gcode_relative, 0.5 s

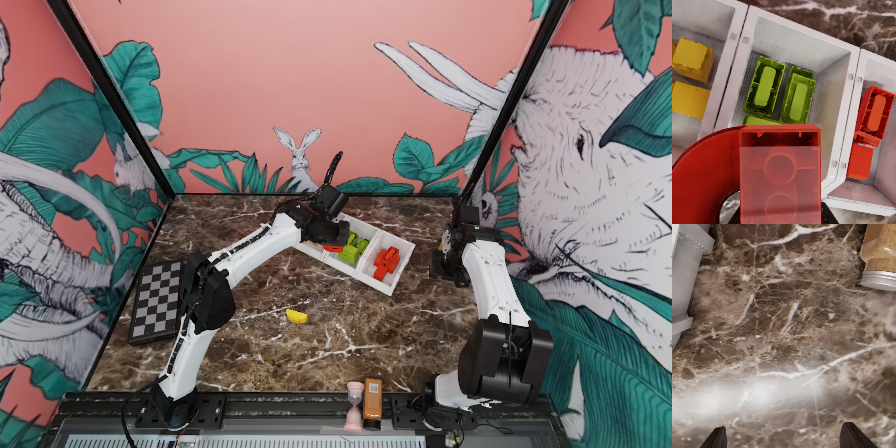R 298 -355 163, 23 -5 -97, -18 -98 1, 55. L 421 -79 164, 42 -35 -84, -27 -93 26, 32. Camera -118 -61 887, 63 -1 -77, 0 -100 1

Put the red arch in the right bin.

T1 G91 G1 X0.0 Y0.0 Z0.0 A0.0 B0.0 C0.0 S54.8
T2 G91 G1 X-18.1 Y-51.0 Z0.5 A-3.4 B-2.6 C-4.3 S0.0
